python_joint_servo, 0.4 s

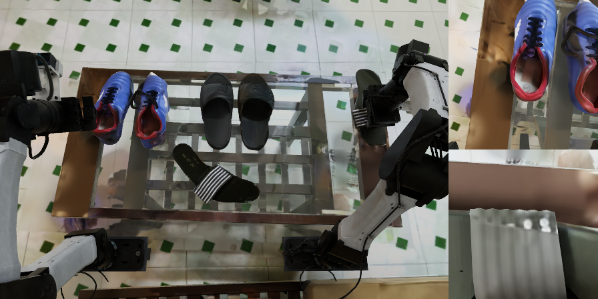R joints -22 115 89 -62 -1 66, 356 -419 62, 3 0 -100, -100 -4 -3, 56. L joints 6 71 75 -67 1 1, 282 309 229, 44 4 -90, 9 -100 0, 94. Camera -7 -10 850, 32 -1 -95, 0 -100 1
right.servo_j([-0.381, 2.009, 1.547, -1.087, -0.009, 1.154])
right.gripper.move(0.056)
left.servo_j([0.111, 1.243, 1.304, -1.176, 0.010, 0.018])
left.gripper.move(0.094)

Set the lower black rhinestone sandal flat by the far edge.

right.servo_j([-0.381, 2.008, 1.552, -1.129, -0.005, 1.145])
right.gripper.move(0.016)
left.servo_j([0.109, 1.246, 1.302, -1.181, 0.011, 0.015])
left.gripper.move(0.095)
